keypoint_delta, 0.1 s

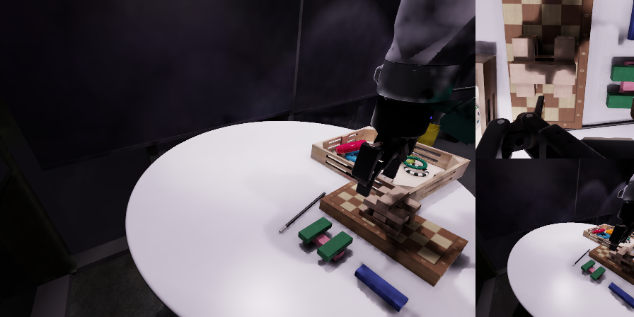R 246 265 346, -1 100 3, -83 0 -55, 87. Camera 387, -2 49 87, 100 4 0

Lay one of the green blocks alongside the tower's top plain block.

R452512502509501494501500491
